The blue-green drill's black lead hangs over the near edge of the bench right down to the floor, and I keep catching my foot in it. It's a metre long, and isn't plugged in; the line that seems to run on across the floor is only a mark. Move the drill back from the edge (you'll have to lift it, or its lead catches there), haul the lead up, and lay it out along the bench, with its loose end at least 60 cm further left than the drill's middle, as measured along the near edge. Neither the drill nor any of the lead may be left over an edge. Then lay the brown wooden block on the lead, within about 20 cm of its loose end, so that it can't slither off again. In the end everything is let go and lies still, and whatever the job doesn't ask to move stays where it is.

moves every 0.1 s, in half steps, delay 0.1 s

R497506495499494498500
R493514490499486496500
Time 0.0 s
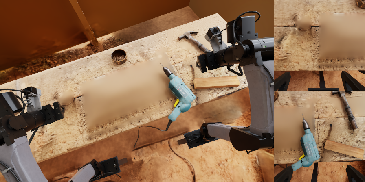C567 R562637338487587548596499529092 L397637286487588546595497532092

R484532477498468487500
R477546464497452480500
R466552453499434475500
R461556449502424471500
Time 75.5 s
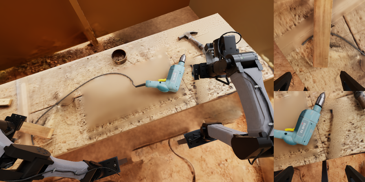C567 R563658335491592539599507508089 L329672272469595505520501598089

L501510502
L499510502
L499510502
L500510500
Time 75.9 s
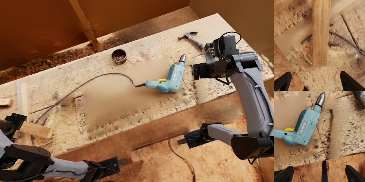C567 R563658335491592539599507508089 L330673272470595506520500598089

L498510499
L498510499
L498508499
L498508499
L498508499
L498508499
L498508499
L498508499
L498508499
L500508500
L500508500
L500508500
L500506500
L500504500
hold
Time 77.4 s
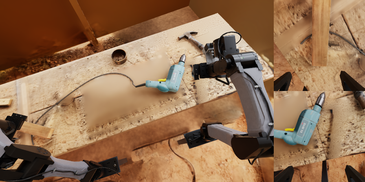C567 R563658335491592539599507508089 L330673272471596506520500598089

done
